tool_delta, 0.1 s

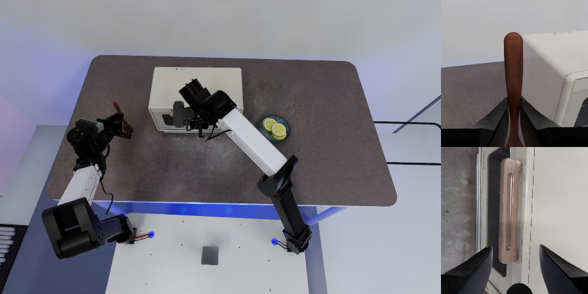R -74 702 503, -25 80 55, -2 -57 82, 45. L -354 736 503, 28 18 94, 96 -2 -29, 11. Camera 945, 1 89 46, 100 -2 0

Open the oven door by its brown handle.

R500500500500500500499 L512503498499504502489
